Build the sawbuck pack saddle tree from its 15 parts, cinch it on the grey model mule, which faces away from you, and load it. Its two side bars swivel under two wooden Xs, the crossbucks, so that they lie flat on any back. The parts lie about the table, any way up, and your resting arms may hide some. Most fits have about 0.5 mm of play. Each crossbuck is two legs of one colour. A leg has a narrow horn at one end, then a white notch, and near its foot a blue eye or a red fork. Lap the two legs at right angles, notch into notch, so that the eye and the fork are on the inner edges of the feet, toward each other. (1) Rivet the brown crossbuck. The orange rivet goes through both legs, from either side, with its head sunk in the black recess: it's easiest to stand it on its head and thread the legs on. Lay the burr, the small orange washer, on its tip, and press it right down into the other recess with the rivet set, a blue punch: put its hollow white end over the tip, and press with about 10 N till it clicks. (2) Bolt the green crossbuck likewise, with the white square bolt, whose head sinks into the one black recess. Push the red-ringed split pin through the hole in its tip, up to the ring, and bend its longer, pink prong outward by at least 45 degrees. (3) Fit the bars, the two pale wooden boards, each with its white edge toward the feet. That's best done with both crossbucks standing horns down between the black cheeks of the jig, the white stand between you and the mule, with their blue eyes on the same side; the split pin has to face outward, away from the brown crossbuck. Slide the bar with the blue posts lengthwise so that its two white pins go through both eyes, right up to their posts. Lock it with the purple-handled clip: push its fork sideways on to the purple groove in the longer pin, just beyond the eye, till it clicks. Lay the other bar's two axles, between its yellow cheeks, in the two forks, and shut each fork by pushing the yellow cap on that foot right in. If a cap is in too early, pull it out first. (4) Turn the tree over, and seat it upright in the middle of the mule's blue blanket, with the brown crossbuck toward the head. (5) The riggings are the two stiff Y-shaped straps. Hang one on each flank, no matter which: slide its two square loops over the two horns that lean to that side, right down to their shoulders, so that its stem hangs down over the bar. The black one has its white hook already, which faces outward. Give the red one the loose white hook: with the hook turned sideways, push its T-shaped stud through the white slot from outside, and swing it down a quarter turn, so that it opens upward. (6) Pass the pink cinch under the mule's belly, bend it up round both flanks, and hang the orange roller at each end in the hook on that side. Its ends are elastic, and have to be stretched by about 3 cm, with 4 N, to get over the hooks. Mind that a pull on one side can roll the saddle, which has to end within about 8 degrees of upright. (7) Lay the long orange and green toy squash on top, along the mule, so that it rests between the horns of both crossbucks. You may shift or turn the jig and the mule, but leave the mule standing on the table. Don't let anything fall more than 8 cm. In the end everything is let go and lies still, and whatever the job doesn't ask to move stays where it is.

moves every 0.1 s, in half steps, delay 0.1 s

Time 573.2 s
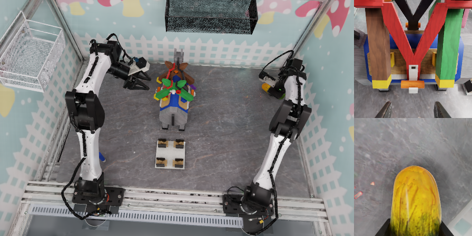C560 R633729422508591540562464570046 L477684397584554491488502401045

hold
hold
hold
hold
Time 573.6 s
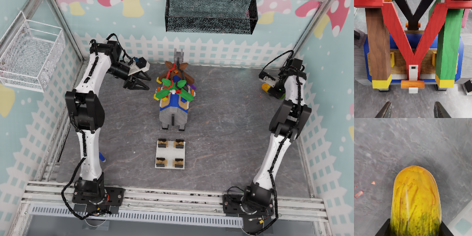C560 R633729421508591540562464570046 L477684397584554491488502401045

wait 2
R500490496
R499482492
R495458482
R492434472
R473402462504502506490
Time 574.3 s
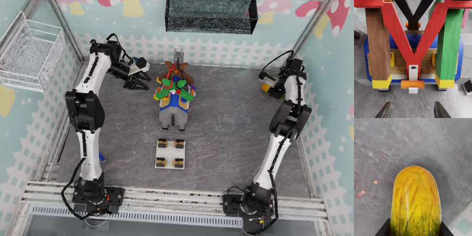C560 R632729421507592539562466571046 L477684397584554491488502401045

R457370455509506509490
R429344457517512517490
R403330460522516525490
R383338454522518531490
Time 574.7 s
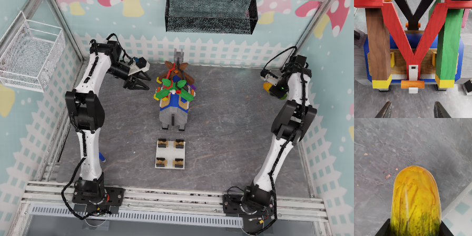C560 R627716413505592538566468568046 L477684397584554491488502401045

R374352446521518537490
R373370428519520541490
R378378420517522543490
R375382424515524549490
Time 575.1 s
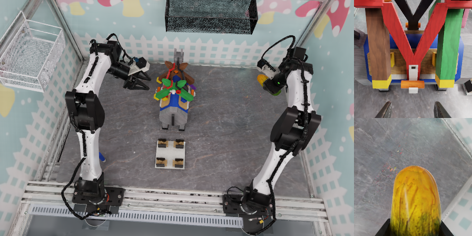C560 R609695405496589545576473559046 L477684397584554491488502401045

R370380439516524553490
R361384459510526563490
R352390472505526572490
R348390476499526578490
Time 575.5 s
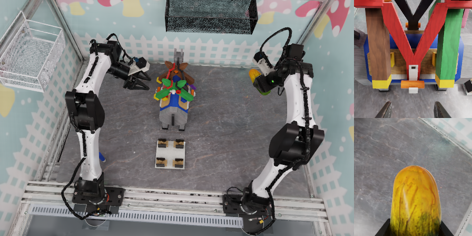C560 R590679397482584552587488549046 L477684397584554491488502401045

R348378476495526580490
R349366464492524583490
R351356454488522583490
R354362440480520584490
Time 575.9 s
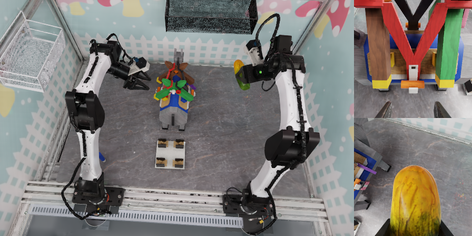C560 R567666395461576552590521537046 L477684397584554491488502401045

R355366432473516582490
R354386446467512578490
R351400464465508577490
R343432495461506571490
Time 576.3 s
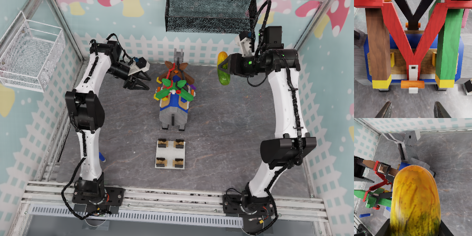C560 R545649389440565547579556525045 L477684397584554491488502401045

R337466523452502567490
R340492539452500559490
R344494539456498555490
R377492524469500544490
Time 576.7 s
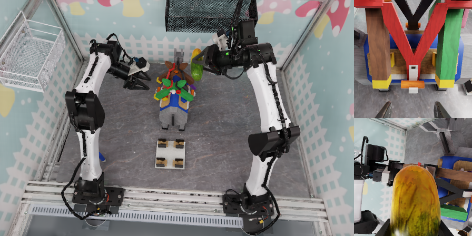C560 R520648391424556533561579505045 L477684397584554491488502401045

R403486517484498537490
R437488512498500528490
R455502515505498520490
R471492512511498515490
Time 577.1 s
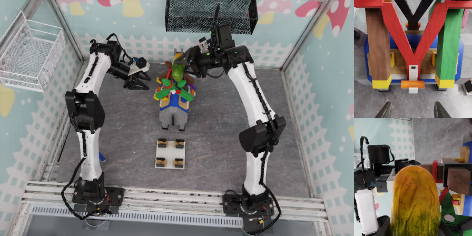C560 R505655394418551525550586489045 L477684397584554491488502401045

R478468505519496515490
R484456501521496515490
R490454497519496513490
R493450492519496511490
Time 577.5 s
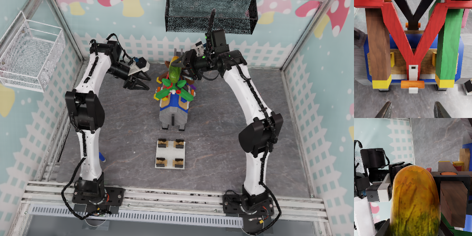C560 R503659396417550525548587488045 L477684397584554491488502401045

R493450490519496509490
R495452490519496509490
R495452490517496509490
R495454490517496509490
